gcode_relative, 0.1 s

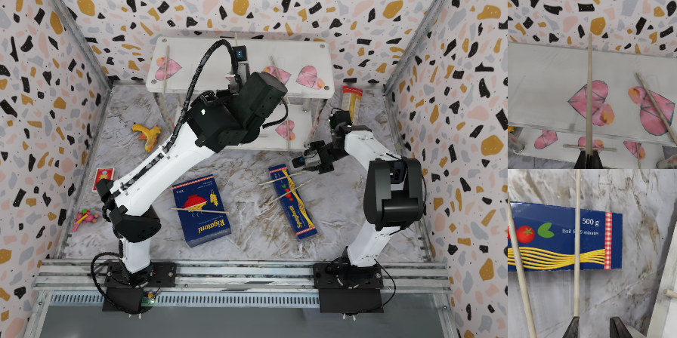R 342 -190 77, 10 54 -84, 90 31 30, 23. L 363 11 418, 91 7 -40, 9 -99 4, 4. Camera -125 -13 946, 46 -1 -89, 0 -100 1

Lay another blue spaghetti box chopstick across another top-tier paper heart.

T1 G91 G1 X0.0 Y-0.2 Z0.7 A-0.2 B-0.1 C-0.1 S24.4
T2 G91 G1 X1.0 Y1.9 Z-6.7 A0.5 B0.3 C0.0 S0.0
